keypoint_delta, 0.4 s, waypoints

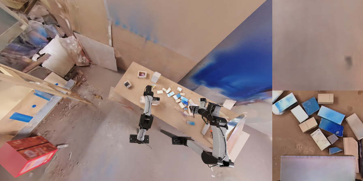R 557 813 95, 3 88 47, 99 3 -11, 78. L 165 980 196, 28 96 -6, -11 -3 -99, 76. Camera 1058, 1 95 31, 100 -1 0

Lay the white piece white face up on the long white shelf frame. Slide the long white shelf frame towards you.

R538466472538500498456499507 L521480475504499533512495449
